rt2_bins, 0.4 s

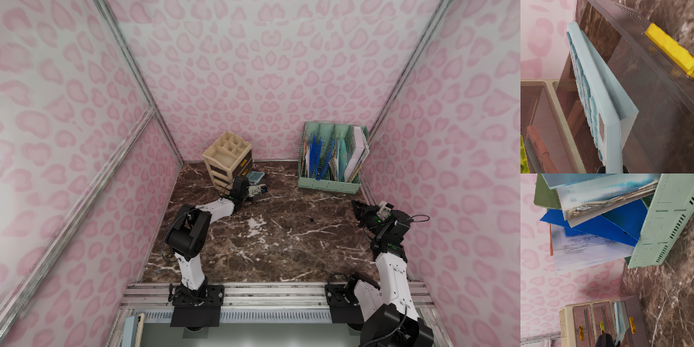R 300 -342 216, 93 26 -25, -23 -7 -97, 0. L 474 118 102, 79 -20 -57, -60 -15 -78, 8. Camera -93 40 898, 63 2 -77, 0 -100 -2

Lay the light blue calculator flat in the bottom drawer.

0 141 168 112 131 126 150 255 131 129 129 133 127 126 183
